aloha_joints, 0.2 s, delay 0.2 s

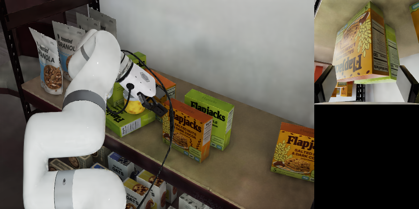R joints 42 9 -104 -45 97 -92, 496 185 153, 44 -55 -71, 78 63 0, 88. Camera -213 -326 744, 66 50 -56, 60 -80 0
[0.733, 0.149, -1.823, -0.780, 1.686, -1.604, 0.99]

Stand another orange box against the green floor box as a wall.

[0.727, 0.118, -1.715, -0.775, 1.629, -1.557, 1.00]
